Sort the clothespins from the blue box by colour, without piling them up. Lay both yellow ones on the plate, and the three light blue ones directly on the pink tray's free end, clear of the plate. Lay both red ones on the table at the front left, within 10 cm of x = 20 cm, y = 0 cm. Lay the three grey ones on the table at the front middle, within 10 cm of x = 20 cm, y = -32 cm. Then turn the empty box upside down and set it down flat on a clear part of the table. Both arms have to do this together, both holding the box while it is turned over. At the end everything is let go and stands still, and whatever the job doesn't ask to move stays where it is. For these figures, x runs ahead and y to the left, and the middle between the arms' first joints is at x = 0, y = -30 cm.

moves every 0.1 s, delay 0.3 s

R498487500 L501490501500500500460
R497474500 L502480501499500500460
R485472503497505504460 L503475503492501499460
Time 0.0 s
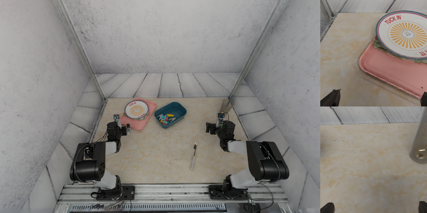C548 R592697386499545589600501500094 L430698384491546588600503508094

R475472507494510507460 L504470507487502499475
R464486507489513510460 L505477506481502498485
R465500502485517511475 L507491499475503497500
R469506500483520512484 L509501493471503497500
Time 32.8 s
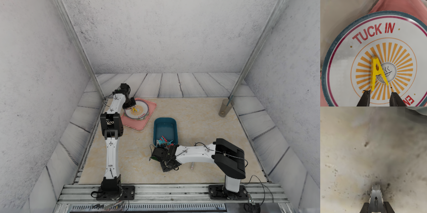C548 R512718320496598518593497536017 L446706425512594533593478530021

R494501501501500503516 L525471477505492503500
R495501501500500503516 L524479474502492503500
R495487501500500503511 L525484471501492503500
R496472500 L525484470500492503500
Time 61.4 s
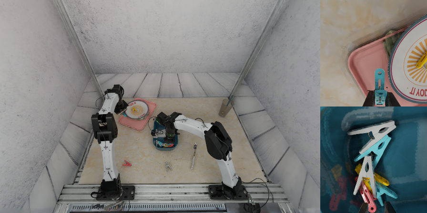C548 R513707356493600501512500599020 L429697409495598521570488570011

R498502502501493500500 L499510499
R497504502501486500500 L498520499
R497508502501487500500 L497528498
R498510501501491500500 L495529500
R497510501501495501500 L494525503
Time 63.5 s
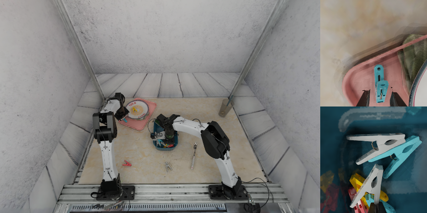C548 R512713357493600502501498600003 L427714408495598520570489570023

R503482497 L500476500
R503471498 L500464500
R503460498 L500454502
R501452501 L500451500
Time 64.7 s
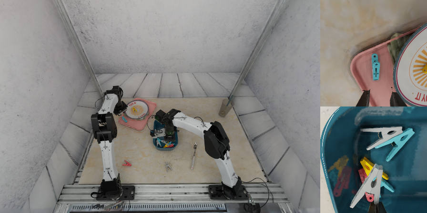C548 R513702355498600497499503600003 L427700408495598519570490570023

R500467504504501505498 L500490502
R500470504504501505498 L501493501
R500471504505501505498 L501495500
R499471505505501505498 L501495501
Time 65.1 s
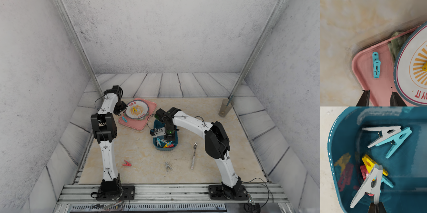C548 R513700355498600497499503600003 L427698408496598519570490570023

R499471505505501505498 L501495501
R499474505504501505498 L500495501
R500484503503500503498 L500495501
R501495500 L500495501
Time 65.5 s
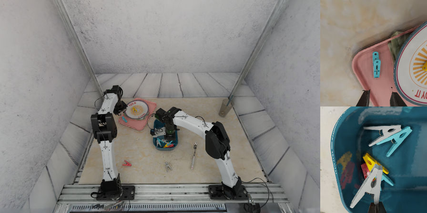C548 R513696355496600499499501600003 L427698408496598519570490570023

R501504500 L500496501
R501505500 L500497501
R500505501
R500505501
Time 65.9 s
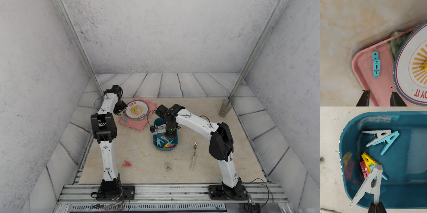C548 R513691356492600502499498600003 L427697408495598519570489570023

R500505501
R500505501
R500505500
R500505501
R500505501
R507505489
R513504478
R519501468
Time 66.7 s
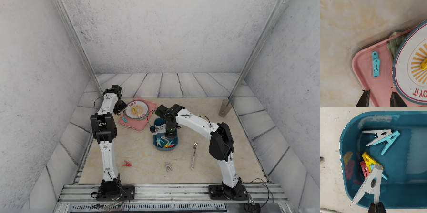C548 R513692356493600501499499600003 L427697408495598520570489570023

R518489467503501503498
R513482467505500506498
R513484467505501506498
R514490467504501505498
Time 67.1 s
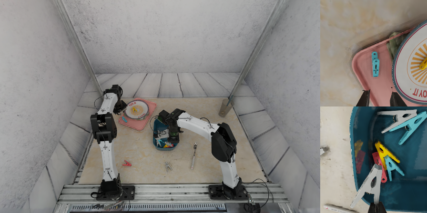C548 R520697347498600496499504600003 L427697408495598520570489570023

R515493466503502504498
R515499467503502504498
R515503468503501504498
R512513474503502504498
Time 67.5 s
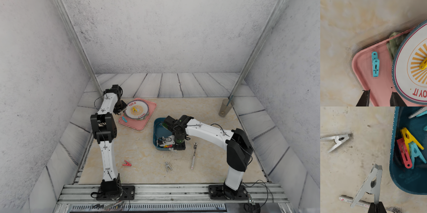C548 R526695336496600498497502600003 L427697408495598520570489570023

R507521480503502504498
R501529489503502504498
R496532496504502504498
R492532502504502505498 L511501492500499500500
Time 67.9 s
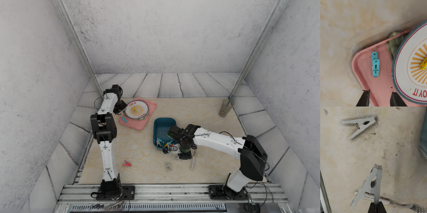C548 R533700325497600498496502600003 L427697408495598520570489570023

R491533504504502505498 L523501485500498501500
R491528504504502504498 L532500476499497501500
R492521504503502504498 L539496475499496502500
R492511504503501504498 L538494477500495502500
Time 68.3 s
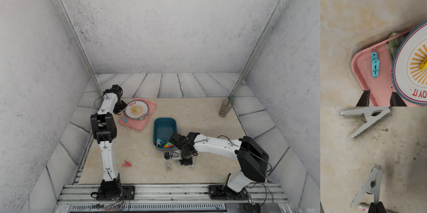C548 R534711324496600498497502600003 L428698407495598519570489571023

R494507503503501503498 L534496475500494502500
R496504501502501502498 L532500472499493502500
R498503499 L532501471498492502500
R500502499501501500514 L533500472498492502500
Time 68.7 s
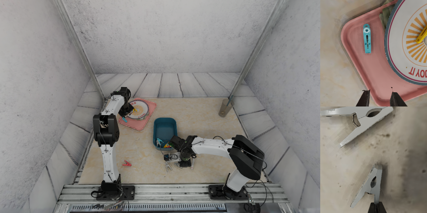C548 R533716324494600500497500600003 L443696400494598519570490571023

R500502498501501500512 L533500472498493502500
R501489498501501500509 L532501470498493502500
R501476498 L531501469498492503500
R502463498 L530501469498492503500
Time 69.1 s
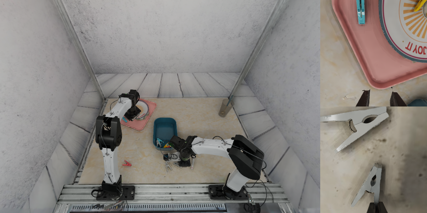C548 R532716325493600500497500600015 L455695393493598518568492573023

R501451499 L530501469497492503500
R506448501 L529502467496492503500
R513451500 L528502466496492504500
R525463506 L527503464495492504500
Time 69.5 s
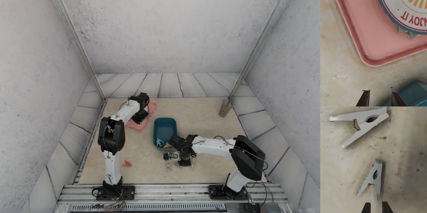C548 R532710325493600501497499600015 L468695386492598518565491575023

R533472512 L526502463495492505500
R538481517 L525502464495492505500
R537485519 L525501464496492505500
R535487519500496500500 L526501466496492505500
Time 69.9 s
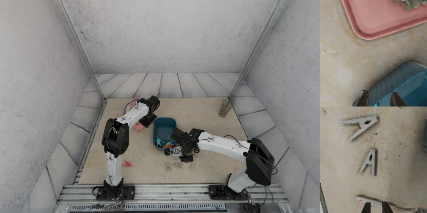C548 R536699327492600501500499600015 L481694378491598517563492577023

R534488520501496501500 L526501468496492505500
R533489519501495501500 L527503470496491505500
R532488519501495502500 L526509470495491506500
R532488519501494502500 L523521471493492507500
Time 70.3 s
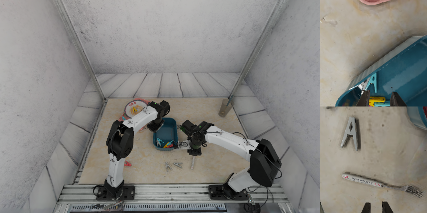C548 R550697336495600500503500600015 L495692368491598516560492580023

R529487519501494503500 L518527473493492508500
R519488513502494503500 L507524480494493508500
R515490510501494502500 L499526486495494507500
R514492508500495502500 L494526491496496506500
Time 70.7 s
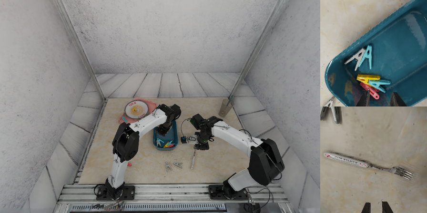C548 R560696342494600500503500600015 L506694362490598515557494582023

R514492509500496502500 L491529493496497506500
R511494508 L490529493496498506500
R505495503500497501500 L490528493496498506500
R500495499500497501500 L491527494496499506500
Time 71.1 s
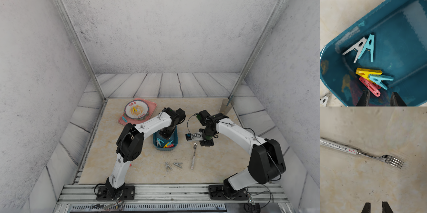C548 R566694347493600501501499600015 L508698360489598514554495584023

R499495498 L490527494496499506500
R498495498 L489527494496499506500
R499495498 L489527493495499506500
R499495499 L489526493495499506500
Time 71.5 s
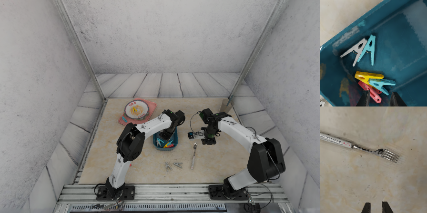C548 R567694348493600501499499600015 L508702360489598514554494584023

R499496499 L488525494495499507500
R499497500 L488522493495499507500
R499497500 L488520492495499507500
R500497500 L487518492495499507500
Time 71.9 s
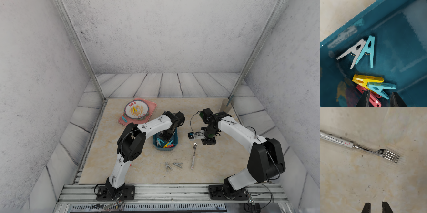C548 R567694347493600500498500600015 L509704360489598514554494584023

R500498500 L487517492495499507500
L486517491495499507500
L486517491495499507500
L488515493496499506500
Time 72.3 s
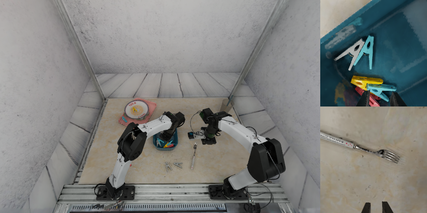C548 R566693347492600500498500600015 L509705361489598514554494584023

L491509496497499504500
L494503498
L496499499
L497499499
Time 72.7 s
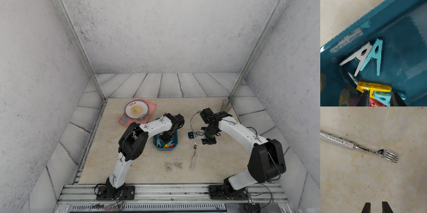C548 R566693347492600501498499600015 L506709359484598511554499584023

L498499499
hold
hold
hold
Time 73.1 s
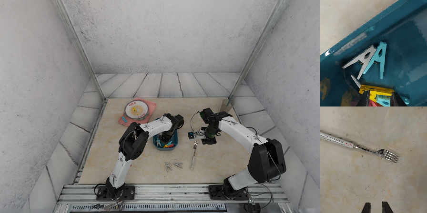C548 R566693347492600501498499600015 L505709359483598510553501585023

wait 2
L500502505
L499505509
L499512509
L500518508
L502521506
L503522505
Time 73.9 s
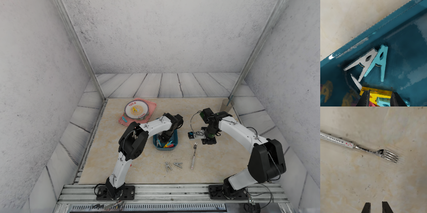C548 R566693347492600501498499600015 L504710360483598509552501586023

L504520506502502499500
L504518507502502498500
L504514506502502498500
L504510506502502499500
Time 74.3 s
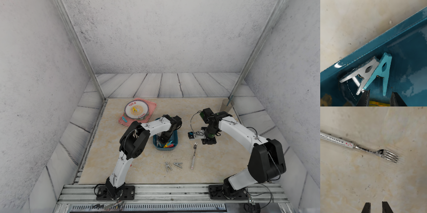C548 R566693347492600501498499600015 L503716360482598508551502586023

L504507505
L503505504
L503504503
L503503503
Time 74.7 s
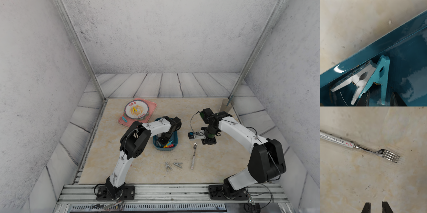C548 R566693347492600501498499600015 L503719361482598509552501586023

L503503503500502499477
L503503502500502499477
L503502502500502499492
L502502502
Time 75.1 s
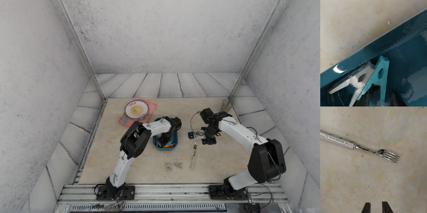C548 R566693347492600501498499600015 L503719361483598510552501585006

L502501502
L502501502
L504489501
L505476500
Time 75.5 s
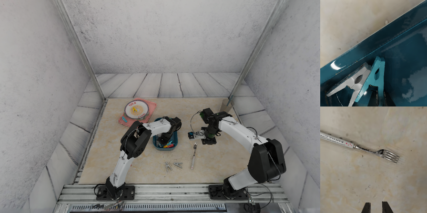C548 R566693347492600501498499600015 L503719361483598510553501584003

L506463499
L506453495
L504448491
L502445489
